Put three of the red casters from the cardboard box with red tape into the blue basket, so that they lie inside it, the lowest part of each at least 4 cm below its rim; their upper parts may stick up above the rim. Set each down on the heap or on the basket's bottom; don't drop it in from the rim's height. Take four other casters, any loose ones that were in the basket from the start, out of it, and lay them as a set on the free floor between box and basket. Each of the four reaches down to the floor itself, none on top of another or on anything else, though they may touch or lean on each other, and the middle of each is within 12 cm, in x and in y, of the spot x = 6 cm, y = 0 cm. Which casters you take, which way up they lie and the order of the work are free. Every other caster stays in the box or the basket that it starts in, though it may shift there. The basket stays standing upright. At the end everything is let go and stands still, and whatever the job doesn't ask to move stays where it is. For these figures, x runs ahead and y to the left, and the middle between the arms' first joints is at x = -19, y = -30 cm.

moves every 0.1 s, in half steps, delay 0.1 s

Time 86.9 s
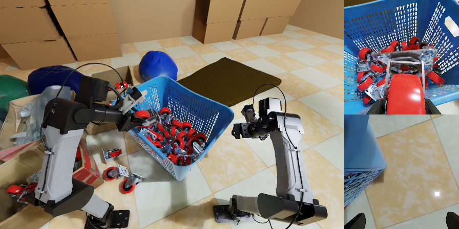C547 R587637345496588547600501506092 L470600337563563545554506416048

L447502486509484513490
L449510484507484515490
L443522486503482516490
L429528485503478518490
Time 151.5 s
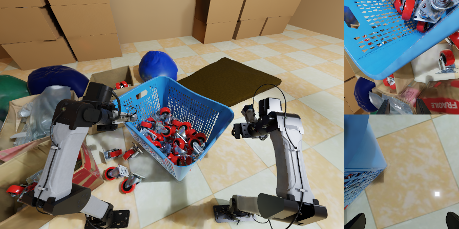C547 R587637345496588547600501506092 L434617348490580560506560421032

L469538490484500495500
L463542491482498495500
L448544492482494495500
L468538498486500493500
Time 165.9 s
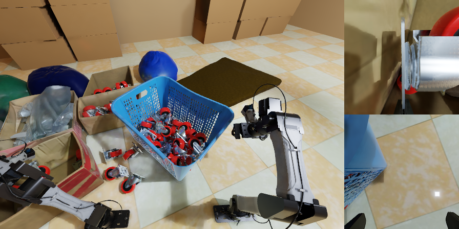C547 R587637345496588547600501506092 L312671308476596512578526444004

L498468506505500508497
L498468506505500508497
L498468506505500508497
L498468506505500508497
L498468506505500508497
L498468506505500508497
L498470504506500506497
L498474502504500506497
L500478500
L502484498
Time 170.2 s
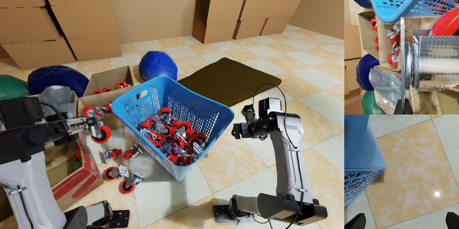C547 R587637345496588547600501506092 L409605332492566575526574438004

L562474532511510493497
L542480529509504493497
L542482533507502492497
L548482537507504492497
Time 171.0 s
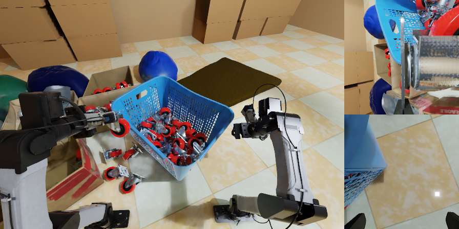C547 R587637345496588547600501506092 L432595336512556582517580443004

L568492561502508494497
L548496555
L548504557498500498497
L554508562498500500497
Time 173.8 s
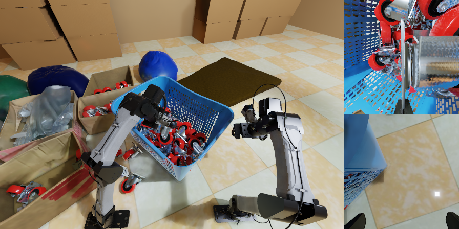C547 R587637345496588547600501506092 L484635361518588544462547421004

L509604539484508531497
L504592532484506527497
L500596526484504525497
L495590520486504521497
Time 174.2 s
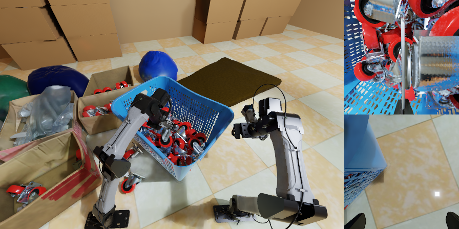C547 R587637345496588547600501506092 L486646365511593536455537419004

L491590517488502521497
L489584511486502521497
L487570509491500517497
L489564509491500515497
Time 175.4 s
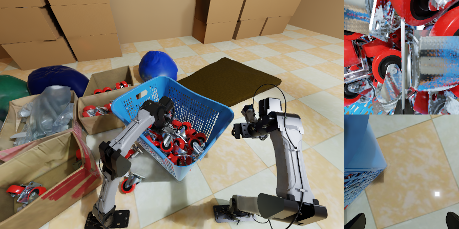C547 R587637345496588547600501506092 L488660366508596528452529417004

L478550504493500520497
L480550505493500520497
L480550505493500520497
L480550505493500520497
L480550505493500520497
L480548505493500520497
L480548505493500518497
L480548505495500518497
L490526503497500510540
L502504500498500500540
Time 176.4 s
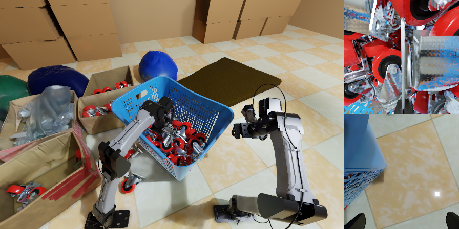C547 R587637345496588547600501506092 L488661366508595529452529417011

L504502500498500500540
L504502500498500498523
L501478492504500496514
L499452484509500491500
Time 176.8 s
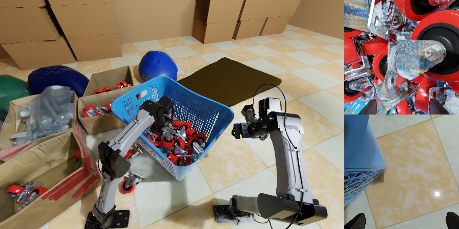C547 R587637345496588547600501506092 L488660366507595530452530418063

L496410472517502485500
L493378459525502480500
L494366445526506478500
L498372436524510478500
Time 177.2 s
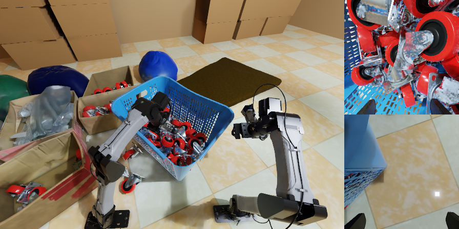C547 R587637345496588547600501506092 L486646363514591540454542422064

L489396421515512481500
L478410408507514482500
L483444431503512488500
L497480460498508494500
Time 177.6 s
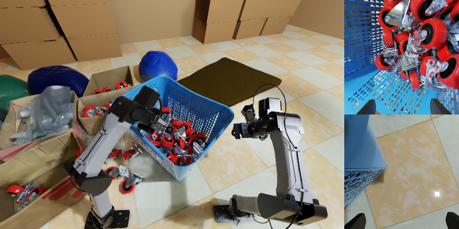C547 R587637345496588547600501506092 L482625352526583550456556429064

L511516487492506501500
L514532495488504503500
L514532497490504503500
L514530499490504503500
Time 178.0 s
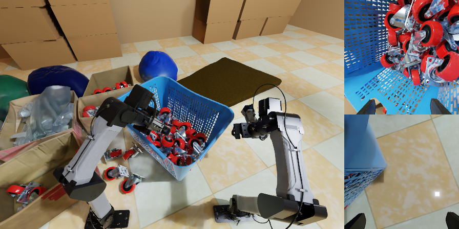C547 R587637345496588547600501506092 L481621348529581551457559431064

L514528499490504503500
L514524499492504501500
L514524499492504501500
L514524499492504503500
L514524499492504503500
L514524499492504503500
L514524499492504503500
L514524499492504503500
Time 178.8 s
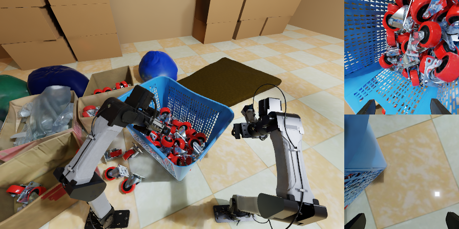C547 R587637345496588547600501506092 L481622348528582550456558431064

L512520501494504502500
L508514501
L504508500
L504506500
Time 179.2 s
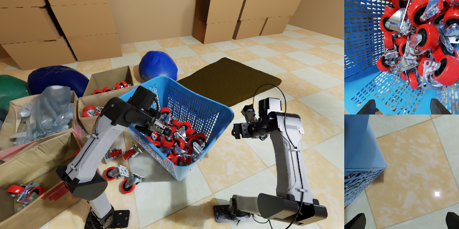C547 R587637345496588547600501506092 L482624348528583548455556430064

L502506500
L502506500
L502506500
L502506500
L502506500
L502504500
L502504500
L502504500
L502504500
L502504500
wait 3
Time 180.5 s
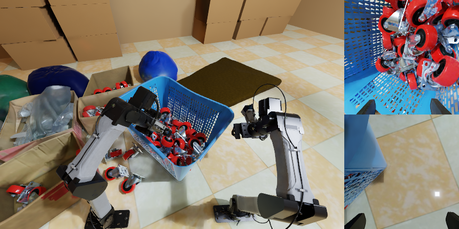C547 R587637345496588547600501506092 L482625348528584547454555430064

hold
hold
hold
hold
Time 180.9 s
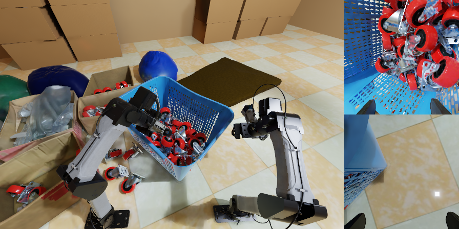C547 R587637345496588547600501506092 L483626348528584547454555430064

hold
hold
hold
hold
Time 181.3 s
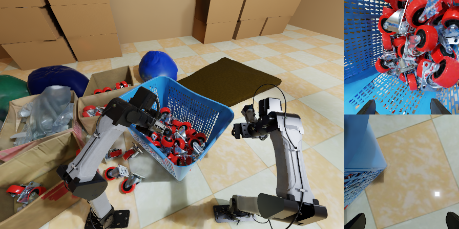C547 R587637345496588547600501506092 L483626348528584547454555430064

done
